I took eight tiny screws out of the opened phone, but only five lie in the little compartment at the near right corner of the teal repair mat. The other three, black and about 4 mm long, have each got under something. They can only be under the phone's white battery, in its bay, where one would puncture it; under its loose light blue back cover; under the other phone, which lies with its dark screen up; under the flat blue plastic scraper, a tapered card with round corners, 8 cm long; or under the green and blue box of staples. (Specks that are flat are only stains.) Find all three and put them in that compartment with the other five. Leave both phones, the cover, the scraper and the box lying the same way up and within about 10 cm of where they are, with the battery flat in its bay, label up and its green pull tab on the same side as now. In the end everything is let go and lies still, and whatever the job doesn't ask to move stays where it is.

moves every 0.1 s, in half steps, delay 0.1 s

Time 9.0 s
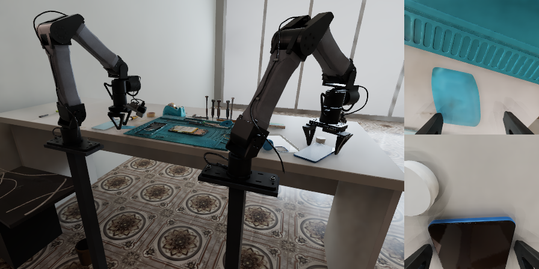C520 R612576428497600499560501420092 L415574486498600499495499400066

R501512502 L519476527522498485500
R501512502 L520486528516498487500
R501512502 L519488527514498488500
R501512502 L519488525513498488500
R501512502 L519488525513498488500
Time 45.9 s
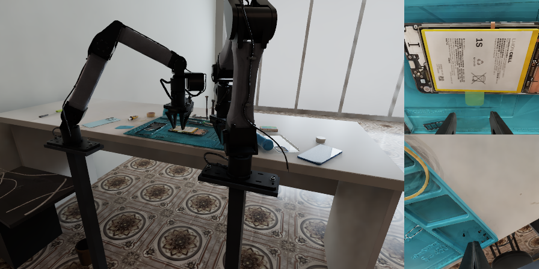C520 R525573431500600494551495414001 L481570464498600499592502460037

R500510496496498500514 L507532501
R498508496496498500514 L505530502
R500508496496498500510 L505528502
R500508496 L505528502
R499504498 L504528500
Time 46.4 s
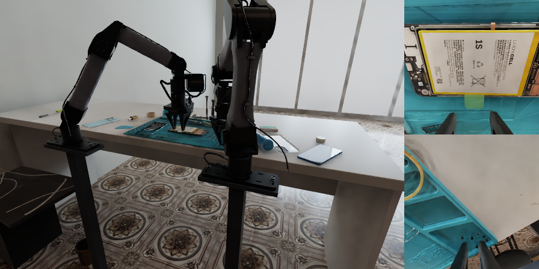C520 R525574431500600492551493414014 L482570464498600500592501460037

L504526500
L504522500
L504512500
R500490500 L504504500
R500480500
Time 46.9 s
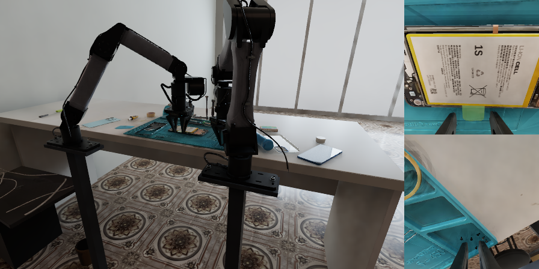C520 R525574431500600492551493415014 L482574465498600500592501460037

R500472500
R501466497
R500474496
R501480493
R501486493
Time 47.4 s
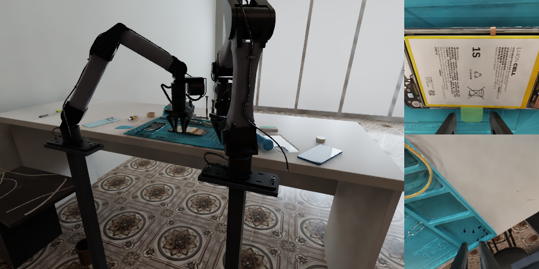C520 R525571432500600491551492415014 L482574465499600500592501460037

R500488496
R501488497
R501488497
R499490498
R500494500
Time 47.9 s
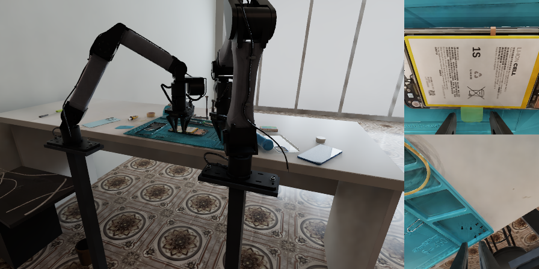C520 R525570431500600491551492415014 L482574465499600500592501460037

hold
hold
hold
hold
L497500499498500501472
L497500499498500501472
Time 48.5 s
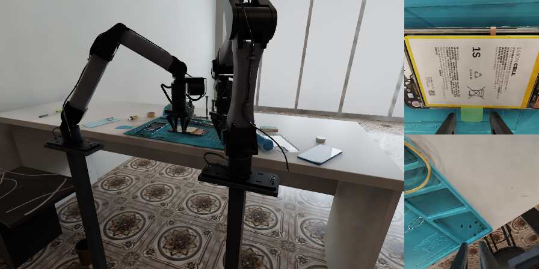C520 R525569431500600492552493415014 L482574465499600500592501460031

L497500499500500500486
L498500501500500500492
L498500501500500500492
L498500501500500500492
L501492502
L503484501500500496490
L505472502501500493490
L508460503503500490490
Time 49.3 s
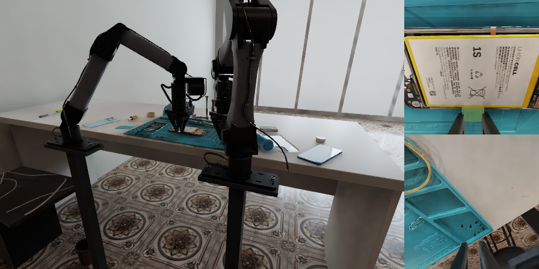C520 R525569431500600492552493415014 L482574465499600500592501460019

L510446504505500485490
L512434504505500481490
R487486516509500501500 L502418506503500490490
R472470533518500501500 L494408507502500499490
R455468555516488502500 L470416517500500504490
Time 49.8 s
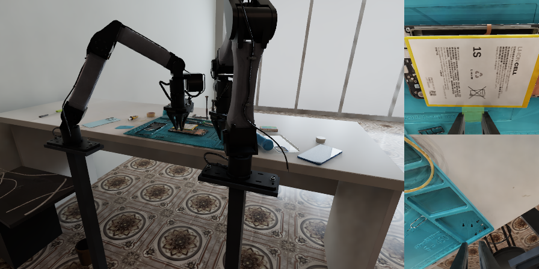C520 R524569432500600493553494415014 L482570464501600499592499460019

R447474567512480502500 L445424524500500504490
R443492573504476500500 L411444536
R443510566497474499500 L391454540
R445514566495472498500 L387462540
R444512570497470499500 L396468542502506495490
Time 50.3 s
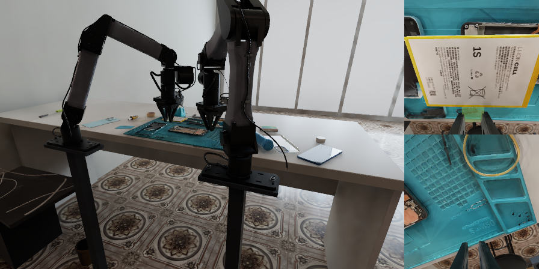C520 R512564446499600500566500425014 L468563470496600497593503463019

R444510570499468498500 L406470545505508491490
R445512566497468499500 L409474548506510489490
R445514561497466497500 L415474550507510486490
R446516563495466498500 L418476553507512486490
R447518560495466498500 L435478548510512487490
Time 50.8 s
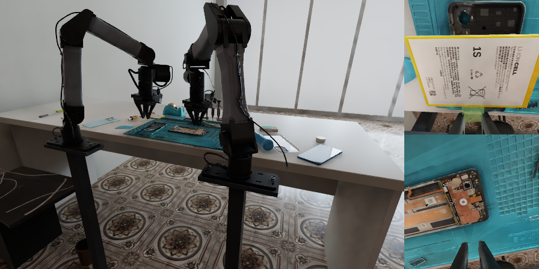C520 R499564462499600501580502440014 L443562477494600495594504465019

R447518560494466496500 L450480542510512487490
R453518549492470497500 L479480528511514489490
R460518540492472497500 L500480522511512489490
R483520516492482497500 L513480516511510489490
R497520499491490495500 L512482514509508490490
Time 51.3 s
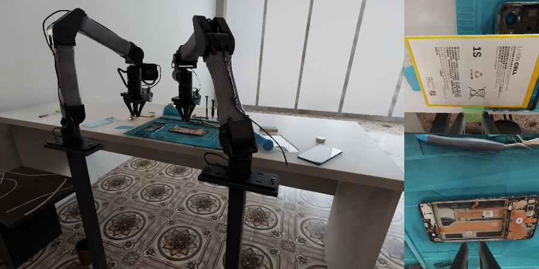C520 R488565476498600503590503457014 L433561482495600494593503463019

R504520490491496495500 L512482514509506490490
R503520492492498497500 L512482514509504490490
R503520497495498498500 L512482514510502492490
R501520497 L509486511508500493490
R501518497 L507492508
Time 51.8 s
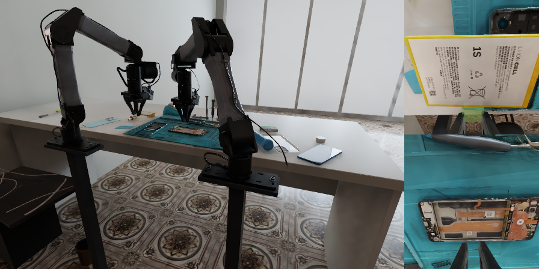C520 R488565475499600500592501460014 L434560483498600497592501460019

R502512499 L505496507
R500506500 L503498503
hold
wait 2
R518512501
R535522505
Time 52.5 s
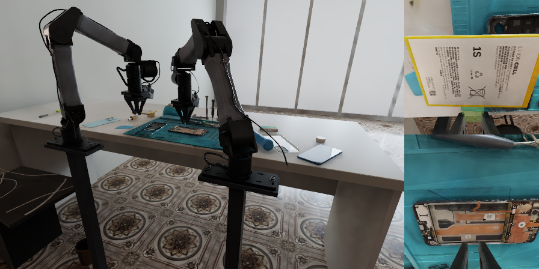C520 R488567475500600499592499461014 L435559483500600499592500460019

R532530504
R523528508
R509520511505502502500
R503518512505502502500
R502518510
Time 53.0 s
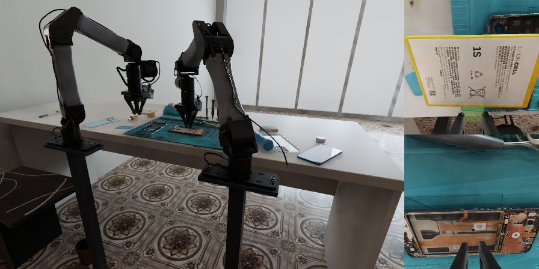C520 R491571474501600497592498461014 L435559483500600499592500460019

R503520507
R504522505
R504520505
R502518506
R502518506
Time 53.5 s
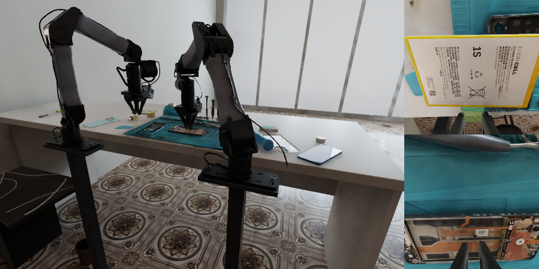C520 R491573475501600497592498461014 L435559483500600499592500460019

R504516505
R504512505
R504510505
R504510505
R504508505
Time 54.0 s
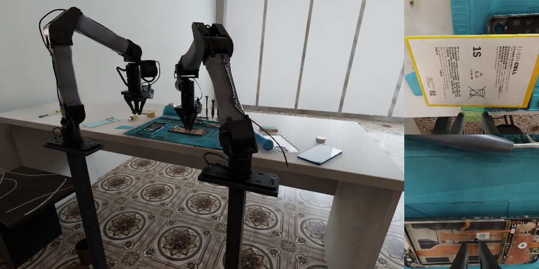C520 R491574475501600498592499461014 L435559483500600499592500460019

R503508503
R504504505
R503502503
R503502503
R503502503
R503502501
hold
R503502501
R503502503
R503502503500500500486
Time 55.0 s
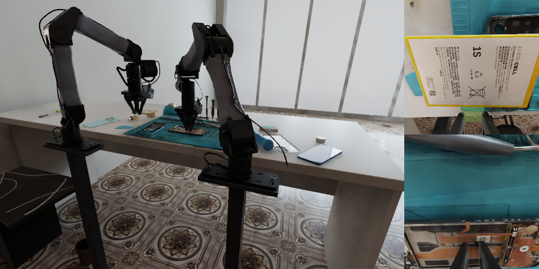C520 R492575475500600498592499461014 L435559483500600499592500460019

R503502503500500500486
hold
R496502502
R496502502
R496502502
R496502502
R496502502
R496502502
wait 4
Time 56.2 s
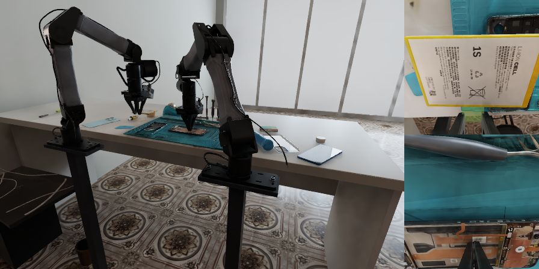C520 R492575475500600498592499460003 L435559483500600499592500460019

hold
R494490502
R493476503
R491456504
R492438501
R500418489
R507408475
R532418441495508498497 L527502491
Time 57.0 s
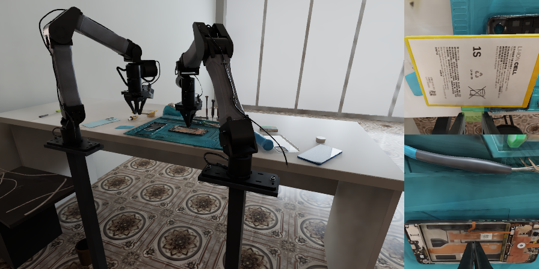C520 R491571479500600501592501460003 L435559483500600499592500460019

R552422416496514500497 L555502482
R570430391498522501497 L593506469
R580438390503528501497 L616518455
R582450393505534502497 L622528450494498507490
R580460398508536503497 L622530450496494506490
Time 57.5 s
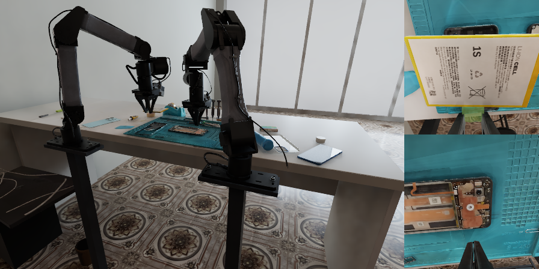C520 R502565461501600495589496454003 L451557479503600501591498458019

R580466400510540503497 L620528451496492506490
R581468398510540503497 L618528450496492506490
R573490408510536503497 L596540454495492509490
R563512416510530503497 L570550459495492513490
R543534441509520501497 L534564467493492516490
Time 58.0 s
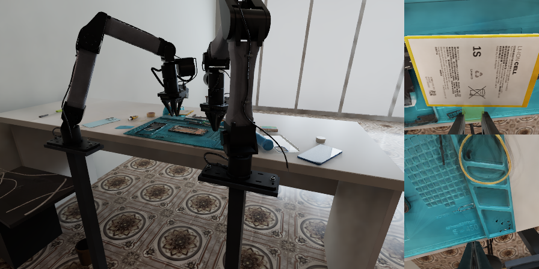C520 R520565440501600495577497436003 L479558471508600502590494458019

R528542463509512501497 L515572474493494516490
R511522491512506502497 L499570481495496515490
R505500507513504501497 L498566486496498512490
R501484513513502501497 L497562488497500510490
R500482506512502502497 L493564488497500510490
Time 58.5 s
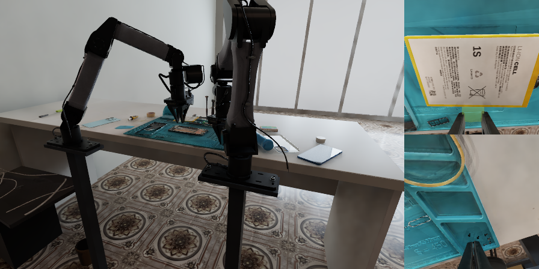C520 R524573433500600495572496431003 L483564468505600501592495461019

R502482499507502501497 L488562487496502512490
R501480497507502501497 L484558487497502514490
R500484496 L484552487497502514490
R501490493 L482550488497502514490
R500498489 L482550488497502514490
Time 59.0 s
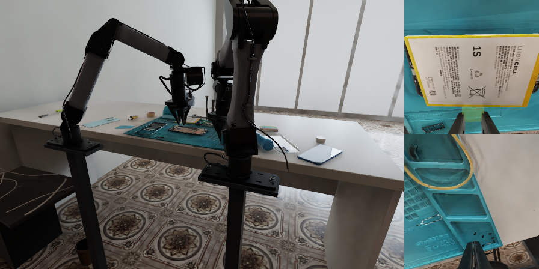C520 R524571435500600501572501431003 L485566468506600501592494462019

R500500489 L480550489497502514490
R500500489 L483542490496502512490
R501500491 L489524494499502507490
R500500494 L497506499
R498500496
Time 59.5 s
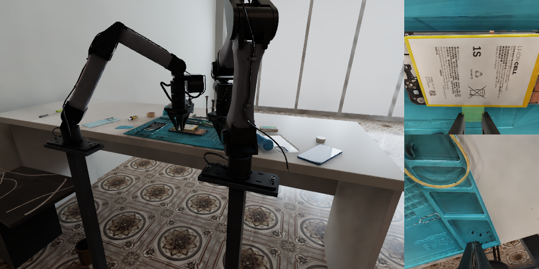C520 R525571434500600500572500431003 L482572466501600499592499461019

hold
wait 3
R496506495496498500497 L499498498
R491512489493494499497 L501498497500504500490
R490516487491494499497 L501496497
R492520486487494499497 L501496497
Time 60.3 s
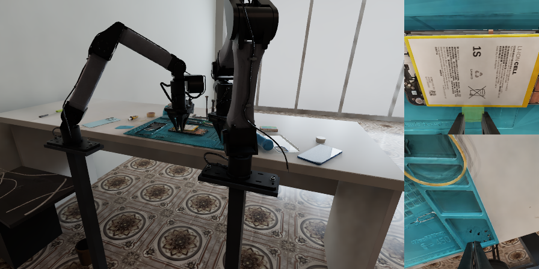C520 R524571433500600499572499431003 L483572466501600499592499461019

R494522490487496499497 L501496497
R494522491487496499497 L501496497
R496514495491498499497
R495508498
R496506500496498500514 L500502500501502502490
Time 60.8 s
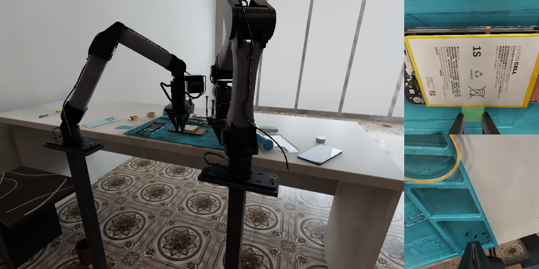C520 R524574431500600493573495431003 L483572465501600499592499460019

R496506500496498500512 L498506501
R496506500496498500509 L497512499500502504490
R496504502 L496516500499502507490
R497486503 L496516500498502505490
R498470505 L496514500
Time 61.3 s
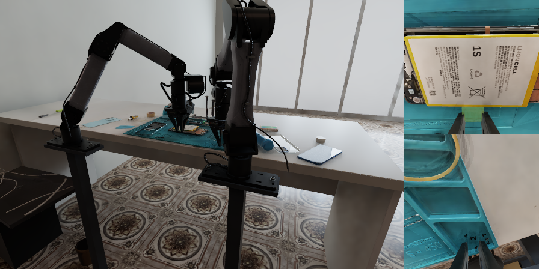C520 R524574431501600491573493432014 L483573465501600499592499460019

R506452504506502500500 L498510501
R515440500511504500500 L498510501
R527432491516506502500 L498510501
R535428490518508501500 L498510501
R529448492512506502500 L498508501
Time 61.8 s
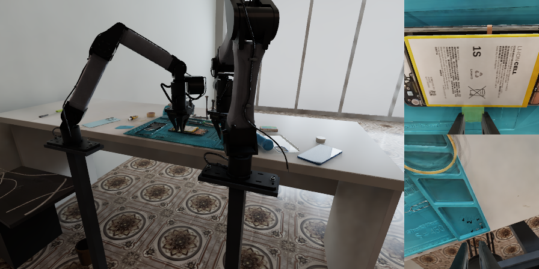C520 R526567430500600495572496431014 L482574465500600499591500460019

R516470496506502500500 L498504501
R506486500
R504488505
R503490507
R504490509506498500500
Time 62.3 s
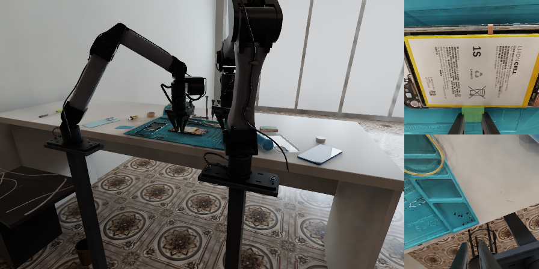C520 R528563429500600496570498429014 L482574465499600499591500459019

R504490509506498500500
R503490507
R502492506
R502496504
hold
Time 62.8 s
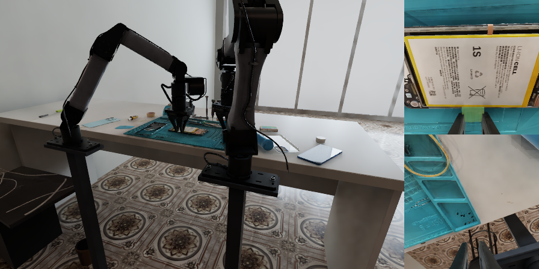C520 R528561430500600499571500430014 L482574465499600499591500459019

hold
hold
L500500500501498502514
L500498500
L500496500500498500517
L503488501501498497508
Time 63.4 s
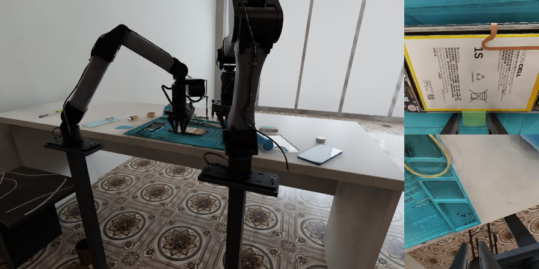C520 R528561430500600499571500430014 L482575465498600498591502459032

L503488501
L502488499
L503488501
L501488502
L503488501
L502490499
L500484494
L496478491
L494468485
L492460480
L488442475
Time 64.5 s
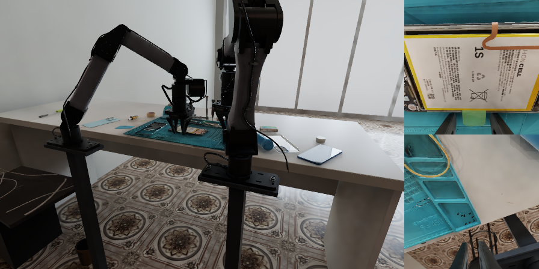C520 R528561430500600499571500430014 L482575465497600498591502459038

L485430474
L478422483
L473418492
L479436496
L484454498
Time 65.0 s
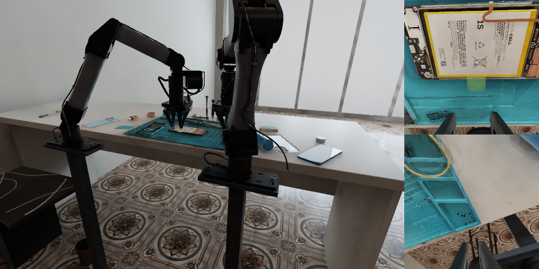C520 R528561430500600499571500430014 L480566462498600499591501459038

L490472497
L493478499
L495478498
L496478500
L497480499
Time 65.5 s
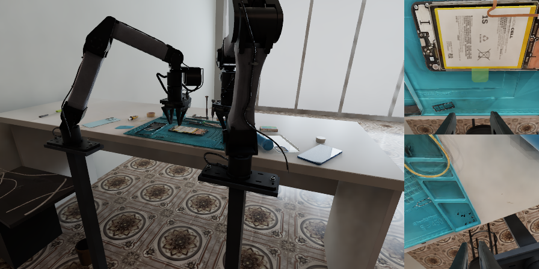C520 R528561430500600499571500430014 L478564462497600498591502459038

L500482500
L500488500
hold
hold
hold
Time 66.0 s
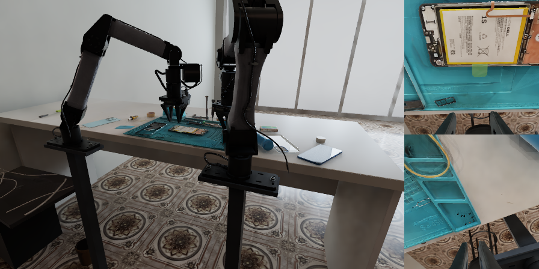C520 R528561430500600499571500430014 L478561461499600499591501459038

hold
hold
hold
hold
hold
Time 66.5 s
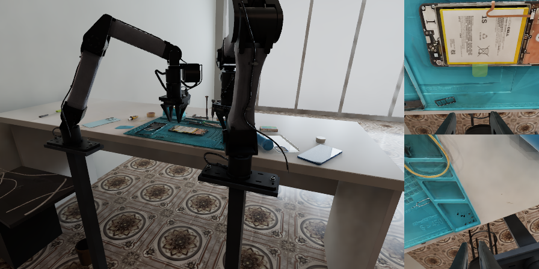C520 R528561430500600499571499430014 L478561461499600499591501459038

hold
hold
hold
hold
hold
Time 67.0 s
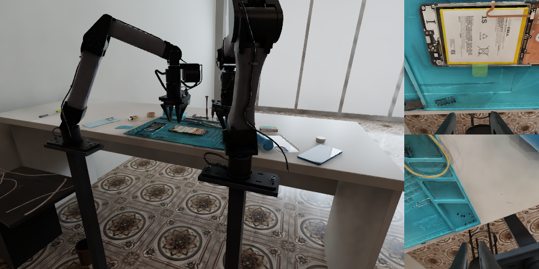C520 R528561430500600499571499430014 L478561461499600499591501459038

done
